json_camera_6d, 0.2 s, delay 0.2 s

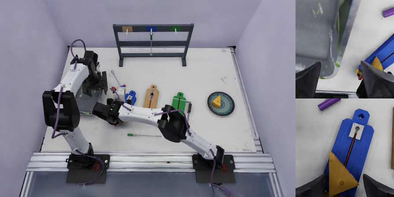R -138 64 1005, 8 -31 95, 100 6 -6, 69. L -264 -31 999, -2 31 95, 99 -15 7, 73. Camera 966, -1 -46 -89
{"right": {"position": [-0.138, 0.064, 1.005], "rotation": [0.036, -0.948, -0.315, 0.997, 0.057, -0.060], "gripper": 0.069}, "left": {"position": [-0.264, -0.031, 0.999], "rotation": [-0.166, -0.940, 0.298, 0.986, -0.151, 0.072], "gripper": 0.073}}

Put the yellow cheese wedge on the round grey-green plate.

{"right": {"position": [-0.140, 0.061, 1.001], "rotation": [0.045, -0.948, -0.315, 0.997, 0.063, -0.049], "gripper": 0.070}, "left": {"position": [-0.264, -0.031, 0.999], "rotation": [-0.166, -0.940, 0.298, 0.986, -0.151, 0.072], "gripper": 0.074}}
